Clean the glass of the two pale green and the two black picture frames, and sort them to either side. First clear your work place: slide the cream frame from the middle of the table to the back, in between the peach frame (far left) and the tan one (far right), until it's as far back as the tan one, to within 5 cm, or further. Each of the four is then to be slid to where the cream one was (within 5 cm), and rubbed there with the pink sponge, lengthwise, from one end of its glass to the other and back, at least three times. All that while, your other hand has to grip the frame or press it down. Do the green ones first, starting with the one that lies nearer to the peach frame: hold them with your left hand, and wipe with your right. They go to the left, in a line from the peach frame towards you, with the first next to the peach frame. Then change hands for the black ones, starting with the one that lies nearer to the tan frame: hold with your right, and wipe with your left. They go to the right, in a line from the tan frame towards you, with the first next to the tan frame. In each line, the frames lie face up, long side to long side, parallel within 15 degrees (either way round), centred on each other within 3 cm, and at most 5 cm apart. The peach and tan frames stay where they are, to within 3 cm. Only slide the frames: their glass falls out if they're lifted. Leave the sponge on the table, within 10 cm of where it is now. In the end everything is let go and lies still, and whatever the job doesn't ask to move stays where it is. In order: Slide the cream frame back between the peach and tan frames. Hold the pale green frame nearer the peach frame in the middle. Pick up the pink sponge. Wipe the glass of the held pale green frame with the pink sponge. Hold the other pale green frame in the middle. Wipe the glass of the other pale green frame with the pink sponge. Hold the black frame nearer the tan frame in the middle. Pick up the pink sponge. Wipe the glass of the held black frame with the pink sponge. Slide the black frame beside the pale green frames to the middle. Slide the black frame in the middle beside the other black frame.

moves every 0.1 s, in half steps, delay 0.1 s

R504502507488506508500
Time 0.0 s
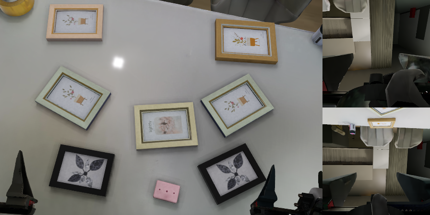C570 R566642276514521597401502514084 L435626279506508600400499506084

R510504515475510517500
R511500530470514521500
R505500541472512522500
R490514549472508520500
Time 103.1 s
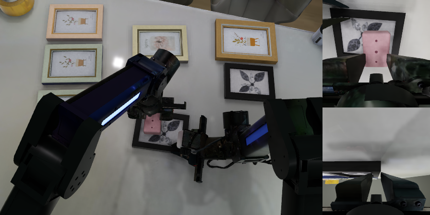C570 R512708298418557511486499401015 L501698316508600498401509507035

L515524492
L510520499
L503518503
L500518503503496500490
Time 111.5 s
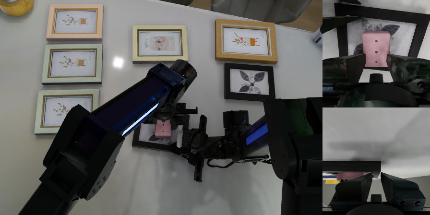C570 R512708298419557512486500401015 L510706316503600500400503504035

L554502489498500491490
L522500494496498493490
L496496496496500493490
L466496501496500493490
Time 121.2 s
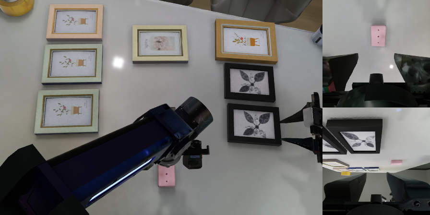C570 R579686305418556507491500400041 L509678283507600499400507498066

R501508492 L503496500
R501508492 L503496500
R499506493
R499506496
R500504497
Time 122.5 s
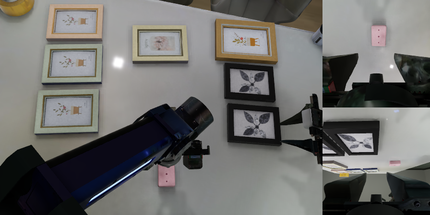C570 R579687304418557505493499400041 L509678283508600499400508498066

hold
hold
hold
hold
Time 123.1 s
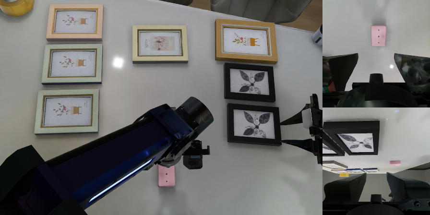C570 R579687304418557505493499400041 L509678283508600499400508498066

done
